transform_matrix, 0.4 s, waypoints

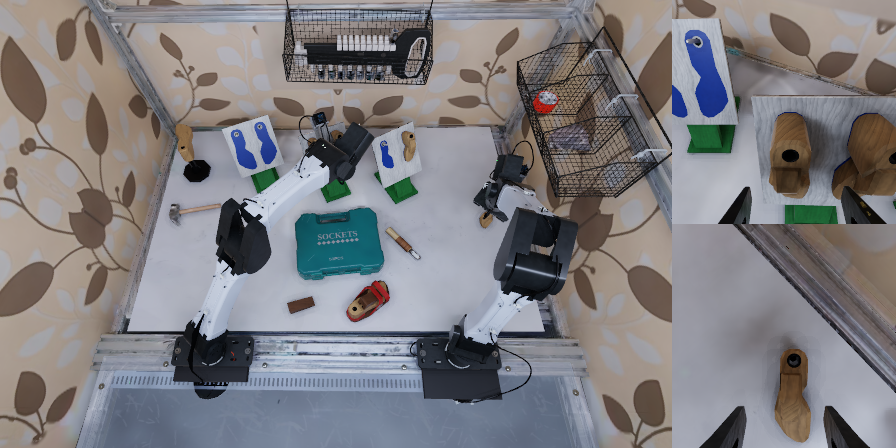R 403 -457 68, 39 -32 -86, -66 -75 -2, 52. L 497 40 196, 74 34 -59, 41 -91 -1, 58. Camera -122 -27 947, 47 3 -88, 1 -100 -2
right matrix: 0.642 -0.661 0.387 0.403 -0.579 -0.750 -0.319 -0.457 0.502 -0.019 -0.865 0.068; gripper: 0.052
left matrix: 0.538 0.410 0.737 0.497 0.234 -0.912 0.336 0.040 0.810 -0.009 -0.586 0.196; gripper: 0.058

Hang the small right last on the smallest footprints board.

right matrix: 0.640 -0.671 0.374 0.401 -0.584 -0.742 -0.331 -0.463 0.499 -0.006 -0.866 0.060
left matrix: 0.545 0.404 0.735 0.497 0.232 -0.915 0.331 0.040 0.805 -0.010 -0.593 0.194
